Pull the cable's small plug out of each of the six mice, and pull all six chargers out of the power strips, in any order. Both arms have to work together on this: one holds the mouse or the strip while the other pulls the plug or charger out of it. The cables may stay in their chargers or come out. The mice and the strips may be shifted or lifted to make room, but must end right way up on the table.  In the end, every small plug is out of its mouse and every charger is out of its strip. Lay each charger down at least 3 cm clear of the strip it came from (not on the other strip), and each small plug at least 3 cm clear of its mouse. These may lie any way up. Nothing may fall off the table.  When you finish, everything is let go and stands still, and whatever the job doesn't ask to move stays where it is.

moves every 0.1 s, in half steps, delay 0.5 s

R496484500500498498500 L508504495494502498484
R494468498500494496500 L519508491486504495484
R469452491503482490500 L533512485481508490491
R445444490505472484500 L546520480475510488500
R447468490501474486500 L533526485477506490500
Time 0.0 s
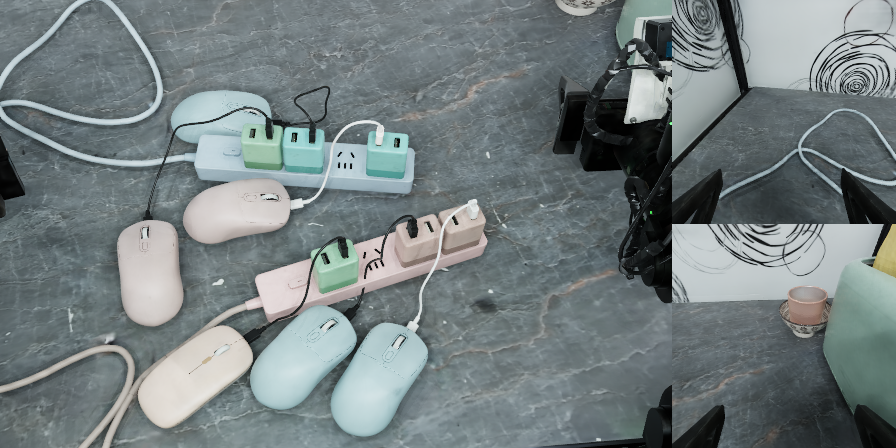C560 R567654379493528596600502507091 L407649359469516594595503532091

R433486485497472484500 L534536481473504492500
R425494480495470482500 L536538477471504492500
R417484479499470482500 L544530475475504490500
R417474479503470482500 L546524474475504488500
R417474479503472482500 L549528470473502490500
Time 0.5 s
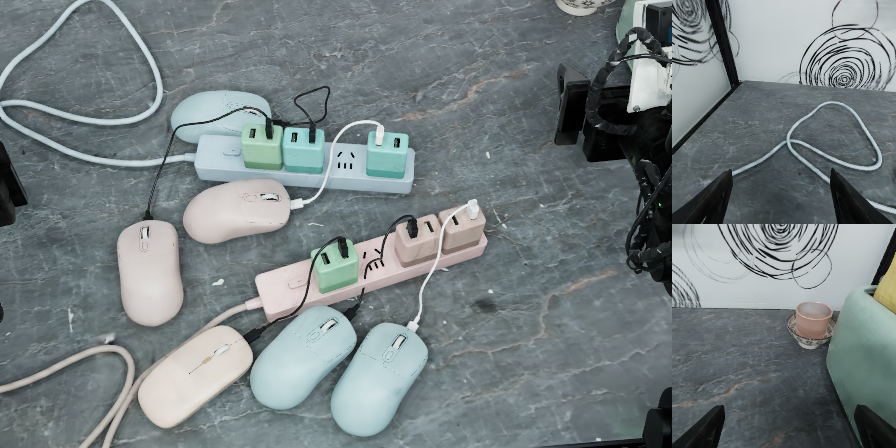C560 R563646377488525596599498513091 L412648356475522594597500526076

R417476479504472480500 L551530468473502490500
R417478479504474480460 L549528464473498492500
R421478482506476478460 L547526460472494494500
R423478482506476480460 L543520459474492496500
R423476482506476480474 L541514459474490498500
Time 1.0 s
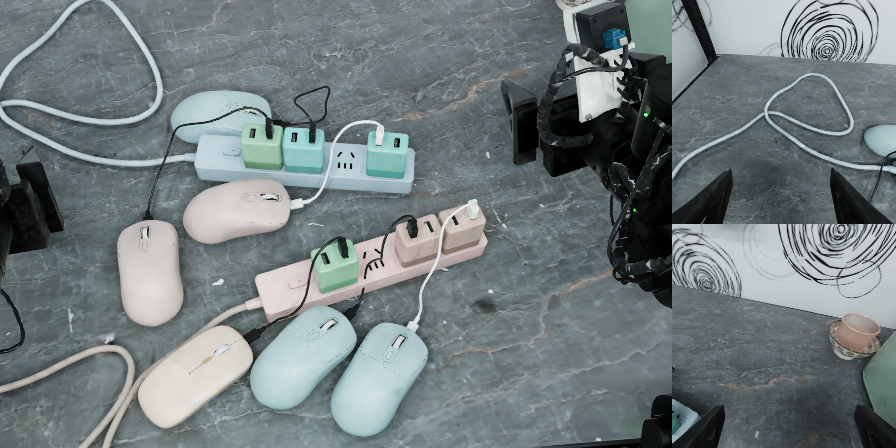C560 R547644373471528592594489533091 L422653352483537591598498519076

R421474484506476480484 L538514457474488500500
R427476484506478480500 L531514460476486502500
R429480486506476478500 L525518460476486504500
R437488489506476478500 L519518461477486506500
R441492489504476480500 L515514465481486507500
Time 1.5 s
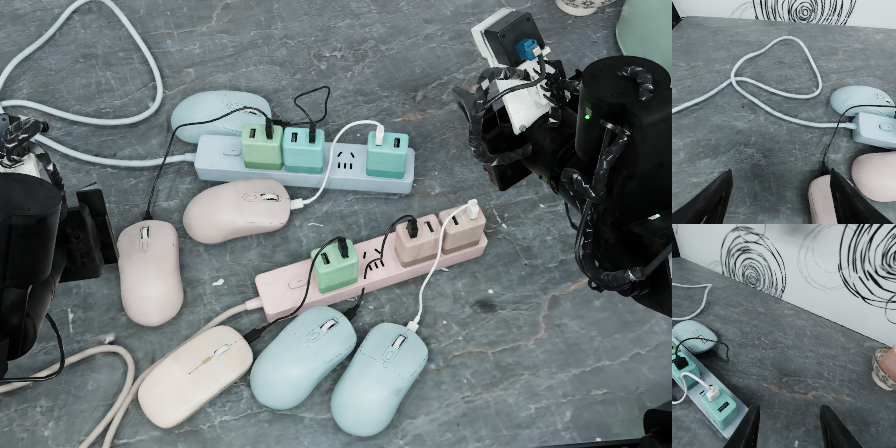C560 R529641367455530584583479552036 L436657345491552585599495513076

R460494493503484486500 L504508476488488505500
R462494493503482486500 L495506484490488505500
R464494495503480486500 L493506487490490505500
R460492495503478486500 L501504488490494505500
R460490493505478488500 L503504488492496505500
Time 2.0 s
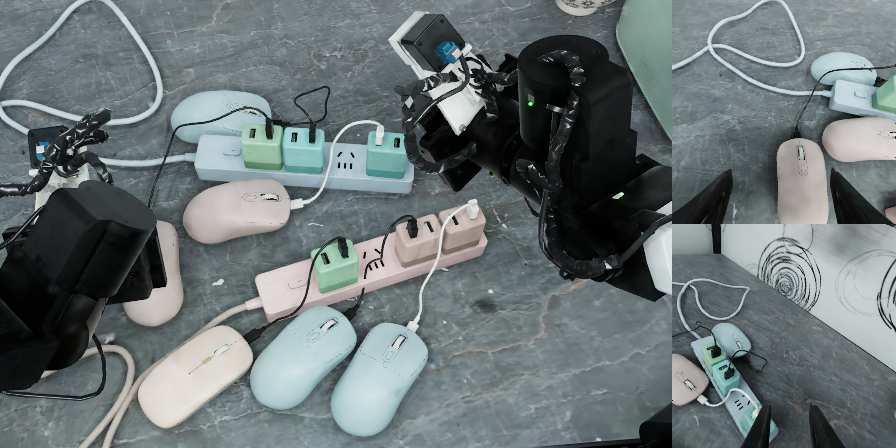C560 R514637364444533576569468565027 L447660339492564576599496514076

R465492491503480490500 L503502490492496503500
R468496495503478490500 L503504490492498503500
R470496498503476490500 L505504490492498503500
R470498500505472488500 L507504489490500503500
R472498500505472488500 L509506489490500501500
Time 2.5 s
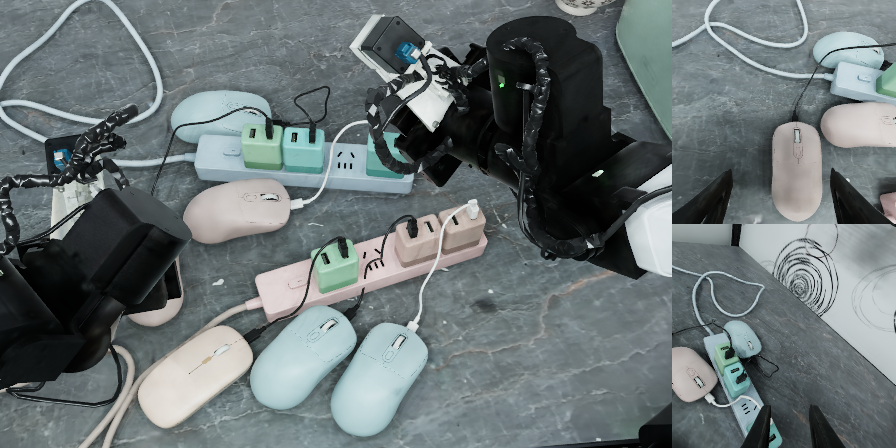C560 R508636363440537571560462570027 L449662336489570571598497518076

R480496500505480492500 L505502490492498501500
R486494499502486496500 L501502492494498504500
R492494497502492498500 L498500494
R494494502 L498498496
R496492504 L498496496
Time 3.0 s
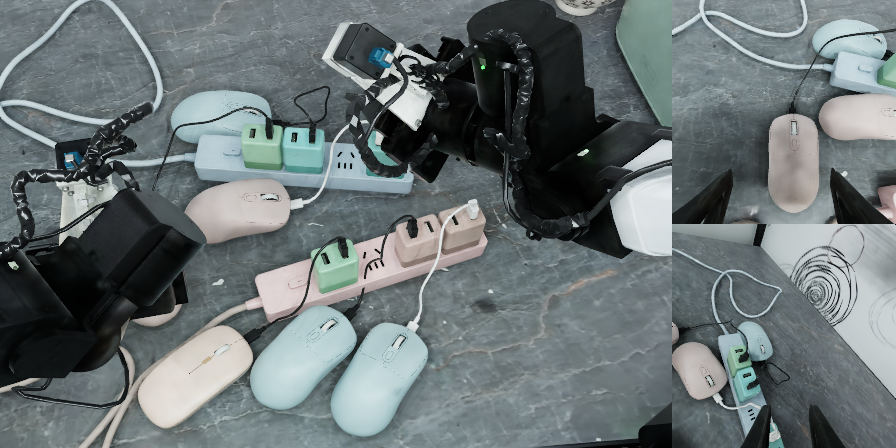C560 R503637363434540563548457577027 L450663335489572568598498518076

R496492504 L498496498
R496492504 L496498498
R496496502 L496500498
L496500498
hold
